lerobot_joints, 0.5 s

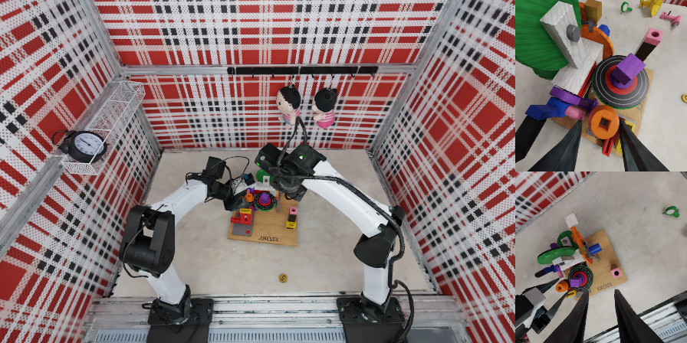R joints 50 112 126 -91 26 80, 310 -52 273, 45 -14 -88, -52 -85 -13, 36. L joints -16 97 68 -33 36 49, 352 100 142, 19 -67 -72, -96 -27 -1, 52. Camera -126 56 880, 64 0 -77, -1 -100 0
{"right_j1.pos": 49.7, "right_j2.pos": 112.0, "right_j3.pos": 125.6, "right_j4.pos": -91.3, "right_j5.pos": 26.0, "right_j6.pos": 80.4, "right_grip.pos": 39, "left_j1.pos": -16.0, "left_j2.pos": 97.2, "left_j3.pos": 68.2, "left_j4.pos": -33.3, "left_j5.pos": 35.7, "left_j6.pos": 49.3, "left_grip.pos": 55}

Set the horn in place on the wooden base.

{"right_j1.pos": 49.7, "right_j2.pos": 112.0, "right_j3.pos": 125.6, "right_j4.pos": -91.3, "right_j5.pos": 26.0, "right_j6.pos": 80.4, "right_grip.pos": 39, "left_j1.pos": -15.9, "left_j2.pos": 96.9, "left_j3.pos": 68.1, "left_j4.pos": -33.0, "left_j5.pos": 37.2, "left_j6.pos": 49.1, "left_grip.pos": 55}
